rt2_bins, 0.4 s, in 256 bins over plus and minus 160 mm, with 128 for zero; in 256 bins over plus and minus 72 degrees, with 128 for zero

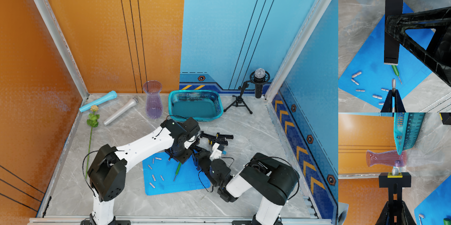R 315 -58 106, 87 48 -11, -8 -8 -99, 16. L 257 6 119, 10 -12 -99, -67 -74 2, 4. Camera -132 55 900, 64 0 -77, 0 -100 1

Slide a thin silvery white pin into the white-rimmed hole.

0 128 128 128 128 128 128 255 128 129 128 128 128 128 255
